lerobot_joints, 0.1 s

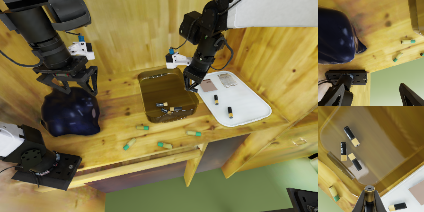R joints 46 131 119 -68 -10 -22, 315 -26 101, -1 25 -97, 93 -35 -10, 13. L joints -37 76 75 -90 0 -37, 159 279 201, -1 0 -100, -1 -100 0, 85. Camera -77 -5 439, 64 17 -75, 17 -98 -7
{"right_j1.pos": 46.4, "right_j2.pos": 130.9, "right_j3.pos": 118.8, "right_j4.pos": -67.6, "right_j5.pos": -10.4, "right_j6.pos": -21.6, "right_grip.pos": 14, "left_j1.pos": -37.1, "left_j2.pos": 75.7, "left_j3.pos": 75.4, "left_j4.pos": -90.0, "left_j5.pos": 0.3, "left_j6.pos": -37.1, "left_grip.pos": 90}

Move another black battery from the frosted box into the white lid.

{"right_j1.pos": 41.7, "right_j2.pos": 123.1, "right_j3.pos": 108.2, "right_j4.pos": -62.6, "right_j5.pos": -9.7, "right_j6.pos": -24.6, "right_grip.pos": 0, "left_j1.pos": -37.1, "left_j2.pos": 75.7, "left_j3.pos": 75.4, "left_j4.pos": -90.0, "left_j5.pos": 0.3, "left_j6.pos": -37.1, "left_grip.pos": 90}
